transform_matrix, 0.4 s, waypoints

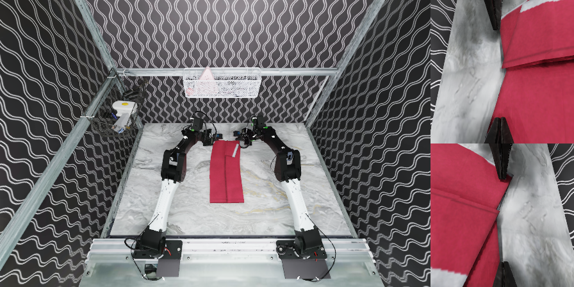R 605 -79 22, 31 69 -65, 90 -1 43, 0. L 606 50 21, 33 -72 -61, -86 4 -51, 0. Camera -120 58 895, 62 0 -78, 0 -100 0
right matrix: -0.287 0.905 0.315 0.605 0.722 -0.011 0.692 -0.079 0.629 0.426 -0.650 0.022; gripper: 0.000
left matrix: -0.387 -0.861 0.331 0.606 -0.695 0.037 -0.718 0.050 0.606 -0.508 -0.612 0.021; gripper: 0.000

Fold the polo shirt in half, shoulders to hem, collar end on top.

right matrix: -0.260 0.916 0.305 0.603 0.739 -0.014 0.674 -0.081 0.622 0.400 -0.673 0.017
left matrix: -0.356 -0.875 0.328 0.604 -0.716 0.030 -0.697 0.055 0.601 -0.483 -0.637 0.014
